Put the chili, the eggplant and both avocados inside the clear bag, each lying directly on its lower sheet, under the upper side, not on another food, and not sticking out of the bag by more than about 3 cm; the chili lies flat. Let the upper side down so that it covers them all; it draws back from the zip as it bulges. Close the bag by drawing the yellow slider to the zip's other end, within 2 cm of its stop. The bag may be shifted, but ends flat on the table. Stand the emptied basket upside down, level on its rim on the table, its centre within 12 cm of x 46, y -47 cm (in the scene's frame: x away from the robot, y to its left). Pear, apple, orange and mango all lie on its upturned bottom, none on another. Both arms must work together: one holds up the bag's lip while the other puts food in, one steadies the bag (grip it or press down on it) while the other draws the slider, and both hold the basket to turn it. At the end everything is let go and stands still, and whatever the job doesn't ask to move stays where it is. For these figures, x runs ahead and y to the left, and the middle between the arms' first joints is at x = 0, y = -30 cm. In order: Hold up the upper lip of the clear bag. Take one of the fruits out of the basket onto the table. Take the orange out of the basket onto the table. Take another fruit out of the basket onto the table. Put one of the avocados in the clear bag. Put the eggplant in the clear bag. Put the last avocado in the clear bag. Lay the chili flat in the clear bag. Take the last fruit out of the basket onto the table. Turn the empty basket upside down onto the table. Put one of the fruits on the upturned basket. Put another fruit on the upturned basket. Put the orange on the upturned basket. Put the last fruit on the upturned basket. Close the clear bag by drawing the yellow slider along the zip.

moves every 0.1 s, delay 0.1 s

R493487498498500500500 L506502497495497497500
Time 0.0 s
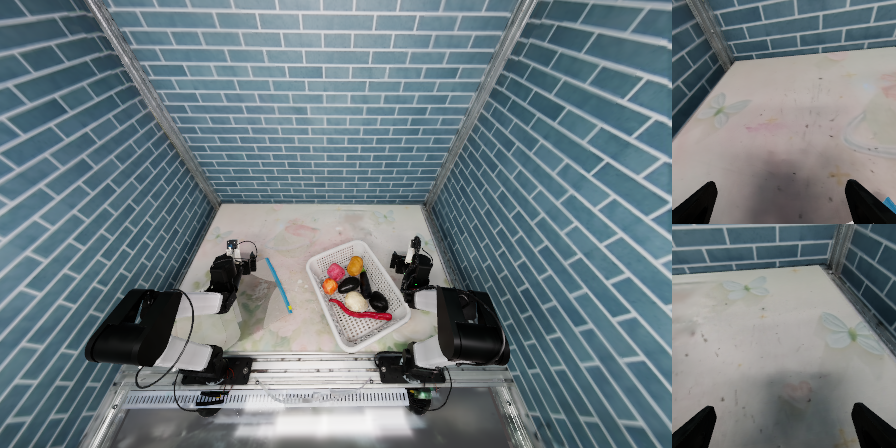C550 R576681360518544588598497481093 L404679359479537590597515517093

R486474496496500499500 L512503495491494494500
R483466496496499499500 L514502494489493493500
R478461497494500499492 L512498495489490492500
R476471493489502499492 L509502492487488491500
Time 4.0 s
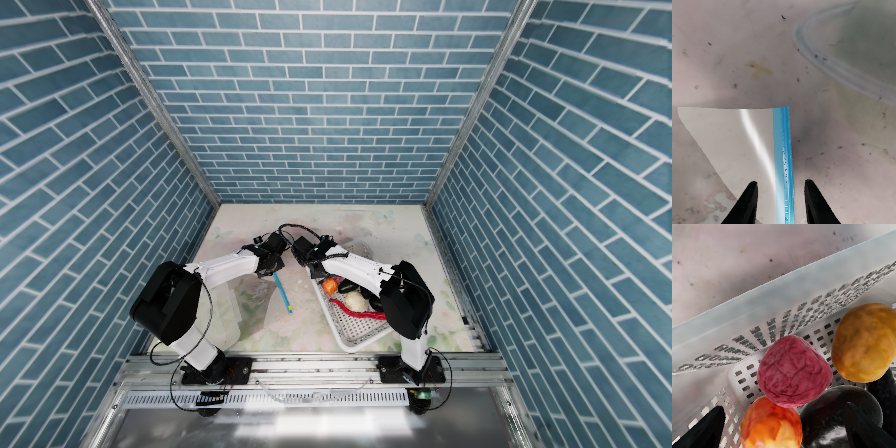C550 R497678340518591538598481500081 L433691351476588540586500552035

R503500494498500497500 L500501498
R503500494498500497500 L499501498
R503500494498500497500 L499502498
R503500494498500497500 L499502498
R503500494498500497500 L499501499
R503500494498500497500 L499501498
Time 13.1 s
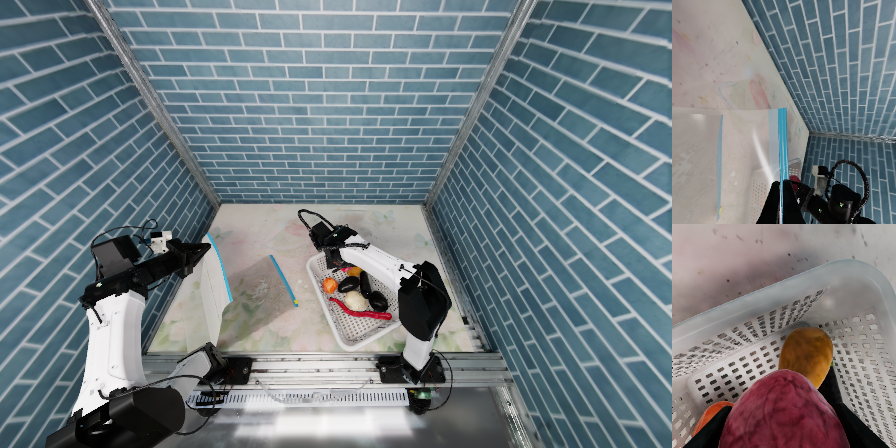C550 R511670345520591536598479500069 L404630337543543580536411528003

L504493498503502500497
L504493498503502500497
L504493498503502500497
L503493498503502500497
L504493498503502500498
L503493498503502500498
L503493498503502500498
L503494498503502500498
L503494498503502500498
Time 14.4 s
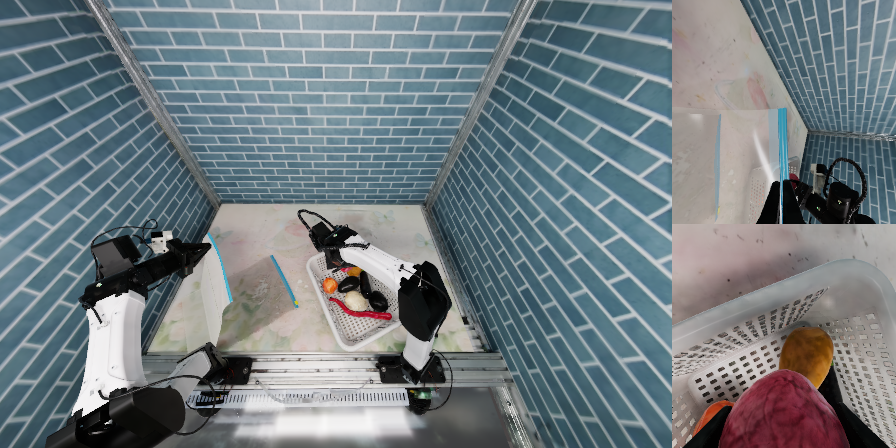C550 R510670345520591536598479500069 L404629336544542580535411527003

L501495499
R515488511 L501495499
R529476522 L501495499
R541465533 L501495499
R546457541 L501495499
R540462537502497501490 L501495499
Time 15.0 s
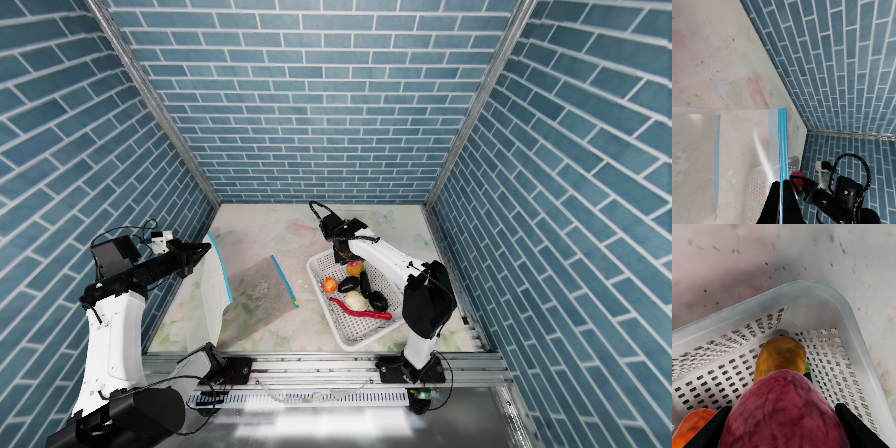C550 R520665351521592534598478498069 L405629336544541580535410527003

R535471531501495500490 L500496500
R530480526499494499490 L500498500
R529485527499494500490
R530490530500495500490
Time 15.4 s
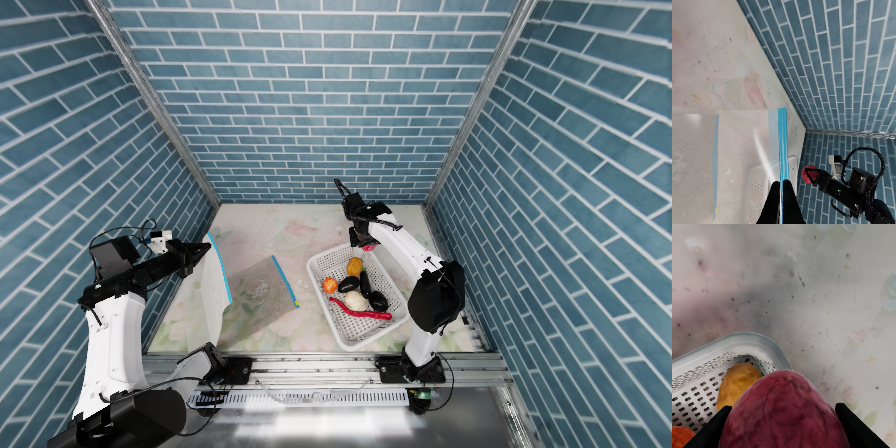C550 R532656360521591535598478499069 L405628336545540580535410526003

R531497532499496500490
R532503534499496500490
R531506536499496500490
R531506537499496500490
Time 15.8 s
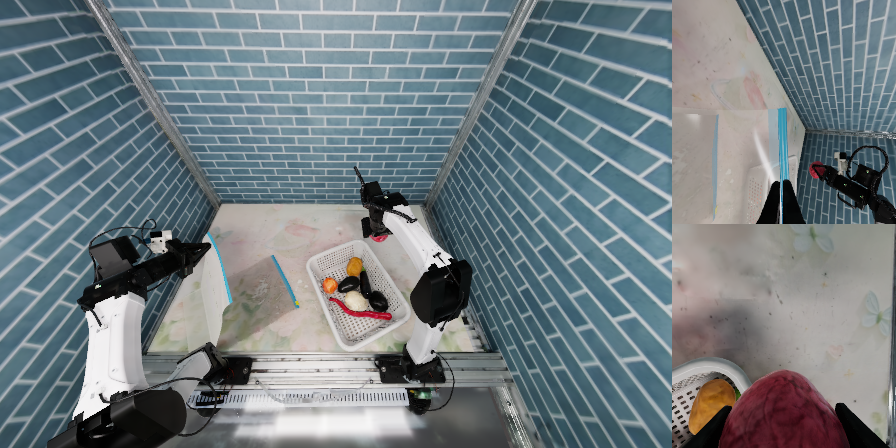C550 R544653367520591535598478500069 L405628336545540580535410526003

R531507539501496500490
R531508540501496501490
R530511537501496501490
R529515539501497501490
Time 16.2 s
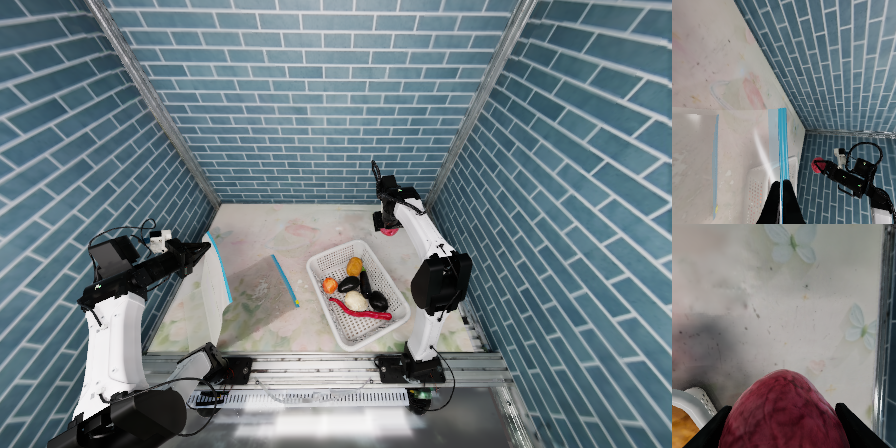C550 R555655375520592534598478501069 L405628336545540580536410525003

R529519538502497501490
R528521538502497501490
R529524538502497501490
R529524539503497501490
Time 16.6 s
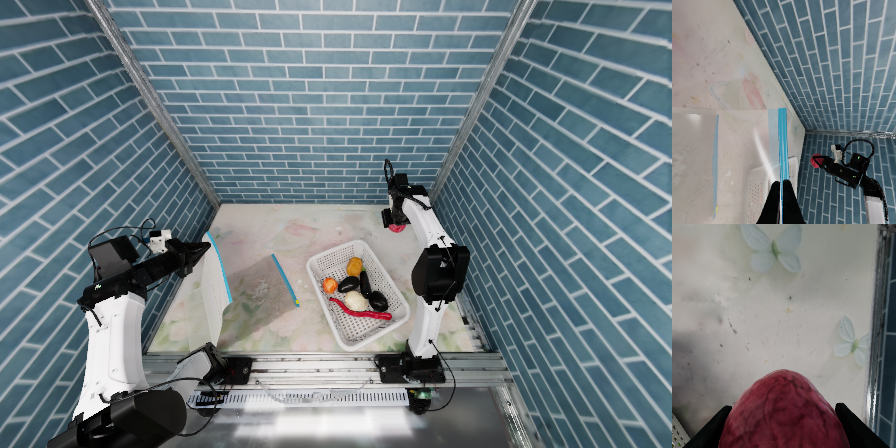C550 R565660383520592533598478503069 L405628336544540580536410525003

R529526539504497501490
R530527538504497501490
R531527539504497501490
R531527539504497501490
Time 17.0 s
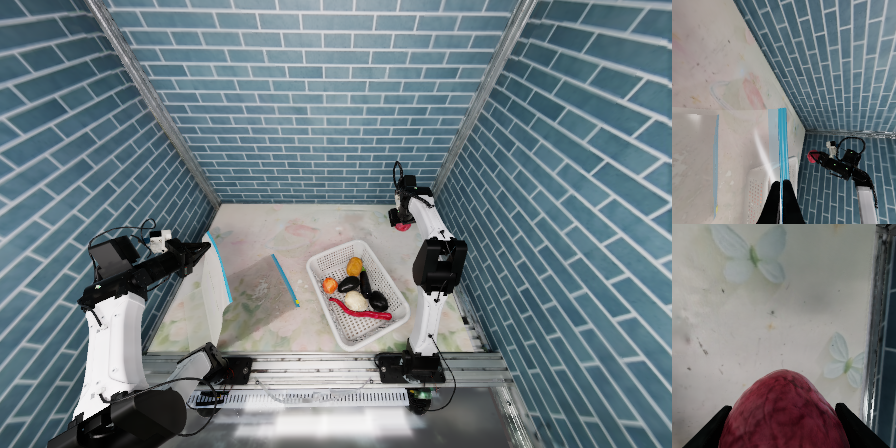C550 R576669391519593533598479504069 L405628336545540580536410525003

R531527539504497500490
R531528537503497500490
R529527535503497500490
R522522527503498501490
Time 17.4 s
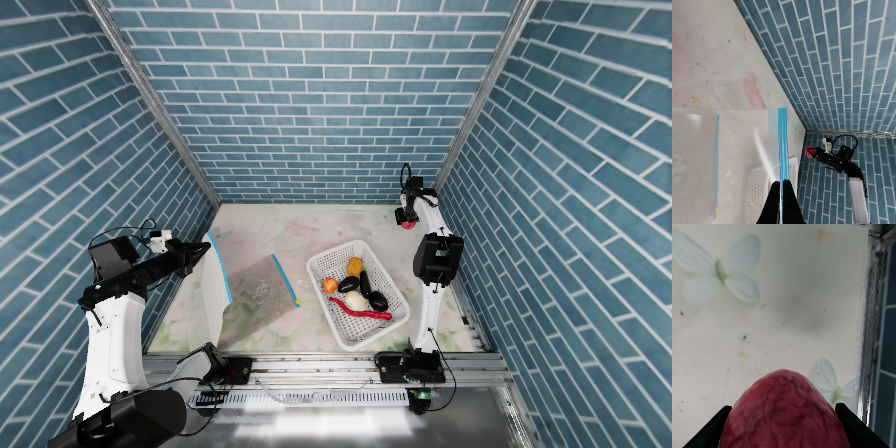C550 R584675399519592534598478504069 L405628336545540580536410525003

R516524519
R510524515
R509524516503499501490
R508526515
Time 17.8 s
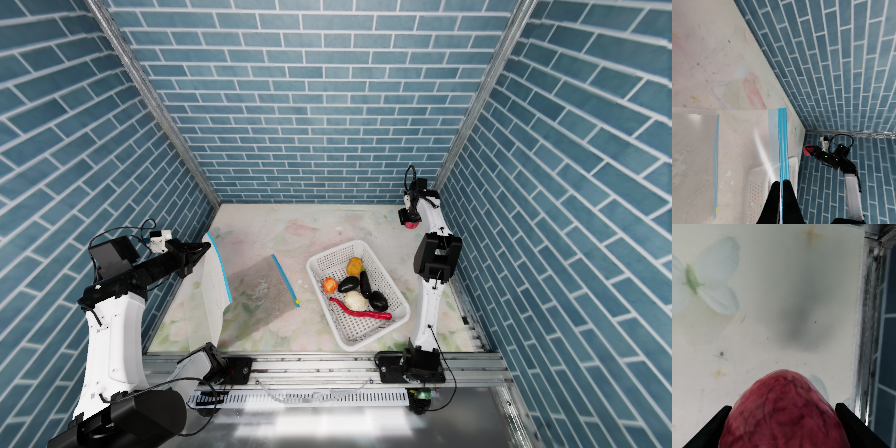C550 R589679403519592534598478505069 L405628336545540580536410525003

R508528512
R506526510
R506525508
R506525507
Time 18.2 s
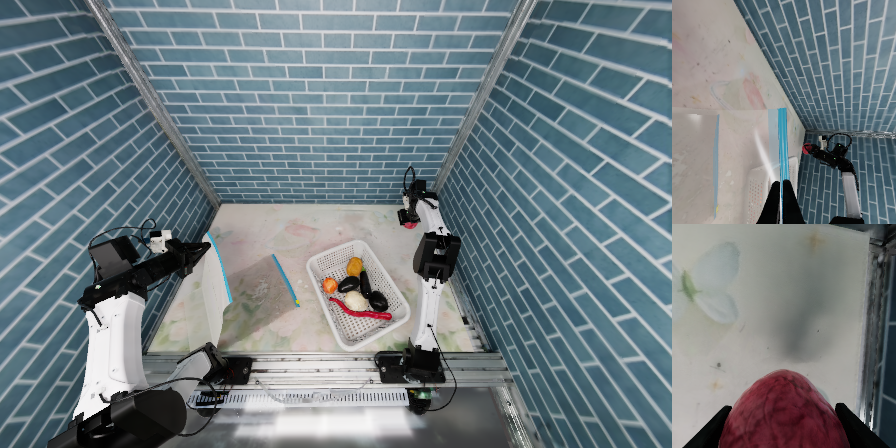C550 R589682405518592536597478505069 L405628336545540580536410525003

R506527506
R505528506
R505525507
R506521507
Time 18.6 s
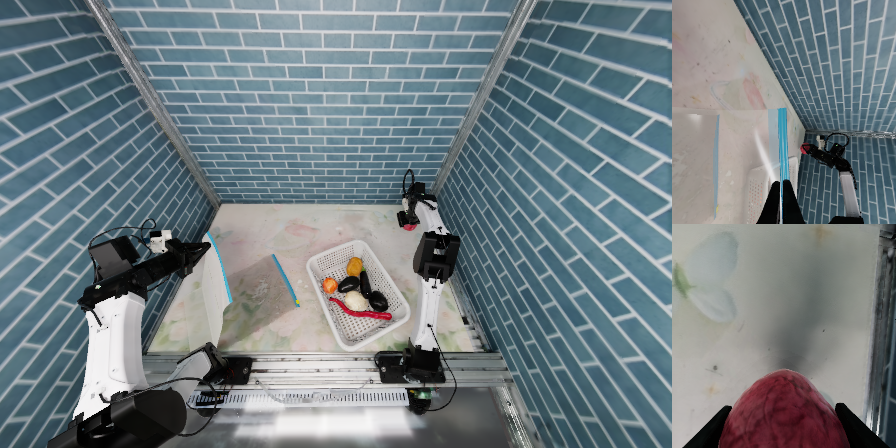C550 R589686404518592535597478506069 L405628336545540580536410525003

R506519507
R505518506
R505516506
R505517505
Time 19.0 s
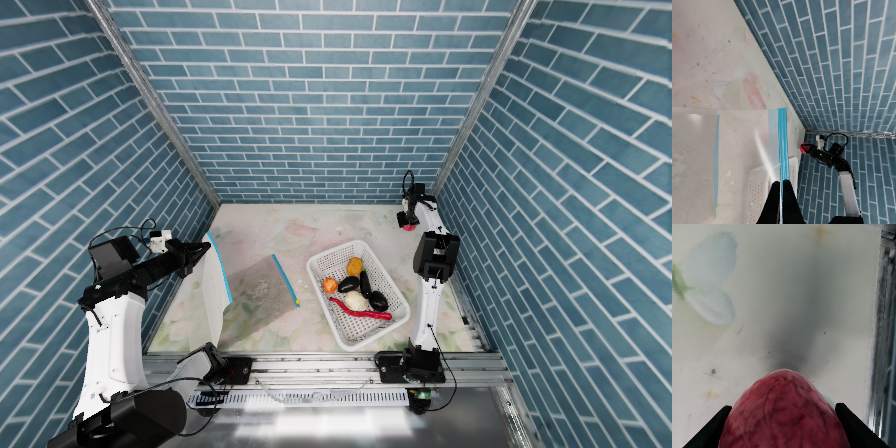C550 R589686405518591536597478506069 L405628336545540580536410525003

R505517505
R505517505
R505516505
R505516505
R505516505
R505516505
R505516505
R505515504
R503510503
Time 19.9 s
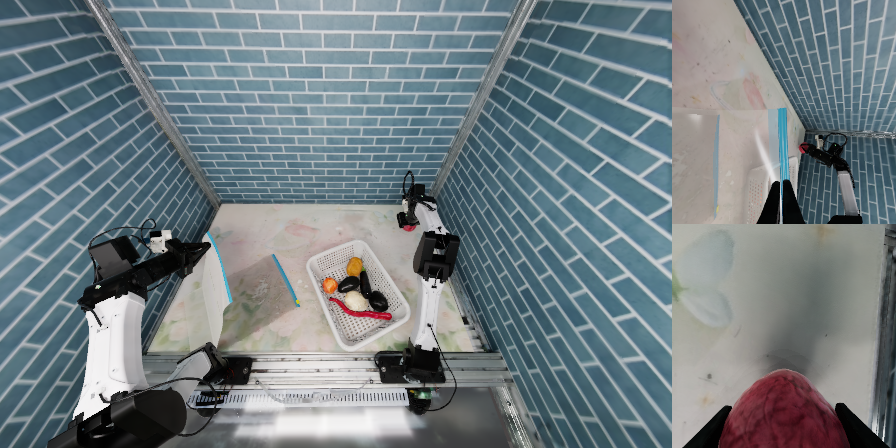C550 R590689405518592536598479505069 L405628336545540580536410525003

R501503503
R499498503
R499497502
R499497501
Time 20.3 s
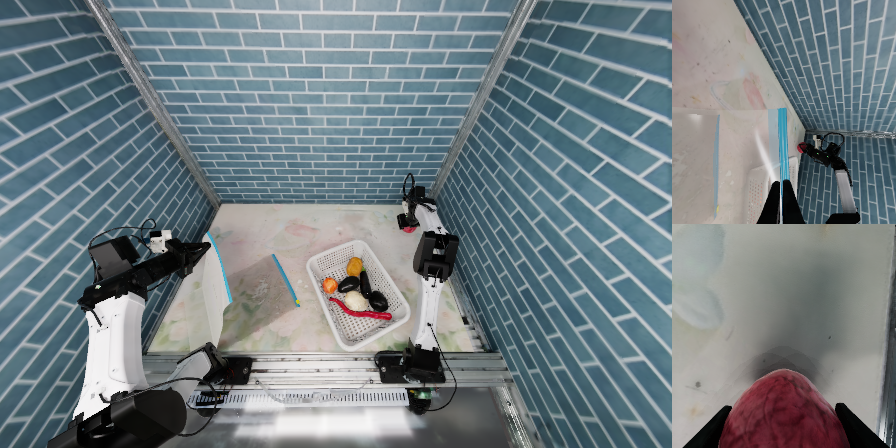C550 R591691406517592536598479505069 L405628336545540580536410525003

R499497501
R499497501
R499497500
R499497500
R499497500
R499497500
R499497500
R499501500
R499506500
R500505500500500500517
R500504499500500500517
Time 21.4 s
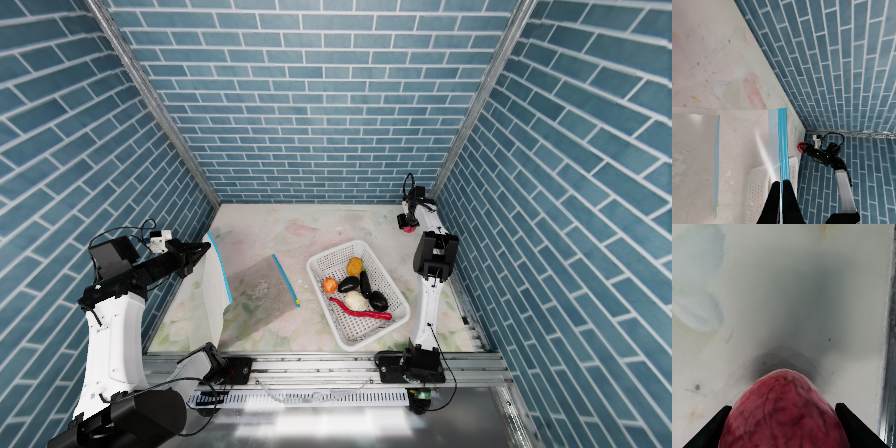C550 R591692406517592536598479505069 L405628336545540580536410525003

R500502500500500500516
R499502499
R499502499
R499502499
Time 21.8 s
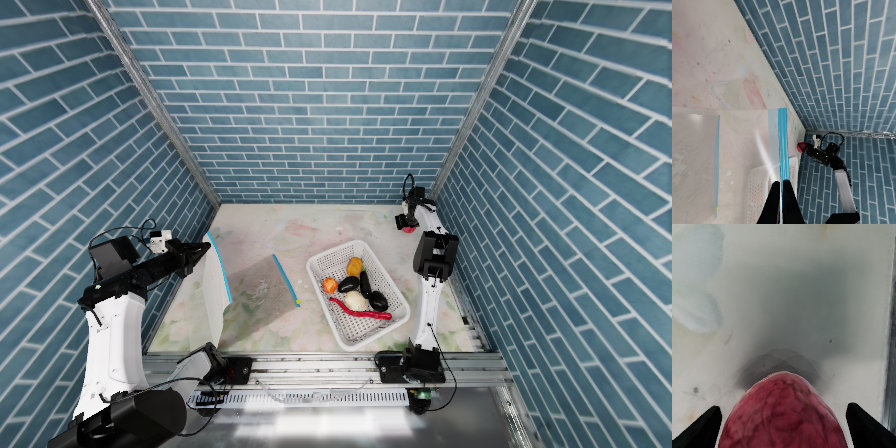C550 R591692406518591537598479505085 L405628336545540580536410525003

R495480496
R491459493
R481446484499493501500
R472438479501487501500
R461439468500480503500
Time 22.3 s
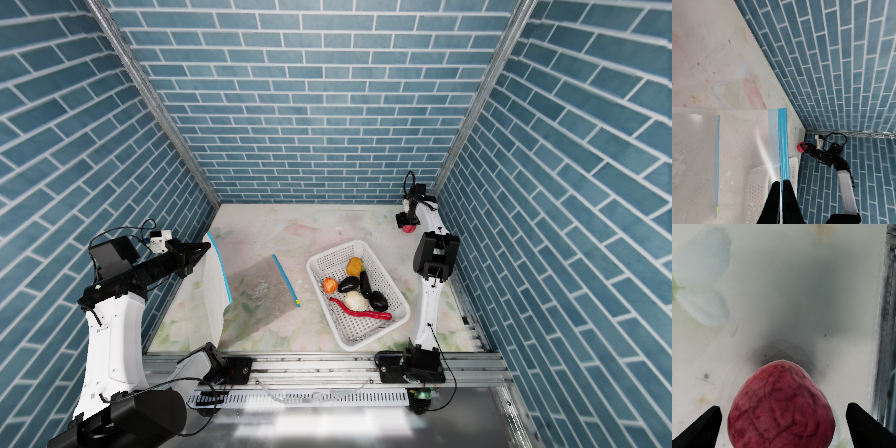C550 R590686405516592535598480508085 L405628336545540580535410525003

R456439464500476504500
R454444464501474504495
R454451463500473504495
R455462462499474504500
